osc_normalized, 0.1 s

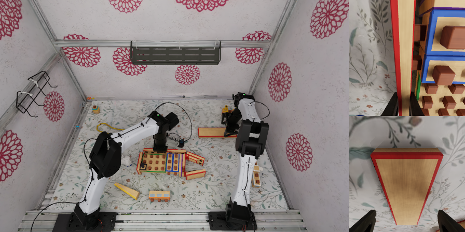R 459 -348 46, 1 26 -96, -100 1 0, 86. L 316 12 67, 1 2 -100, -100 5 -1, 16. Camera -130 -65 890, 63 1 -77, 0 -100 -1

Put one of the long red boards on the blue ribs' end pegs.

[0.000, 0.000, 0.000, 0.000, 0.000, 0.000, -0.90, -0.008, 0.001, 0.001, 0.003, 0.005, -0.002, 1.00]
